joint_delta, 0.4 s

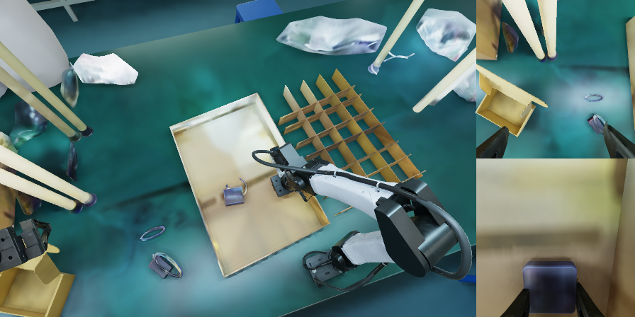R joints 14 87 40 -27 4 11, 276 -250 19, 28 1 -96, 4 -100 0, 43. L joints 13 77 99 -84 7 11, 277 352 321, 49 -1 -87, 0 -100 1, 92. Camera 68 -15 819, 39 -15 -91, -36 -93 0

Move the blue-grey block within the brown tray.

R500500500500501502520
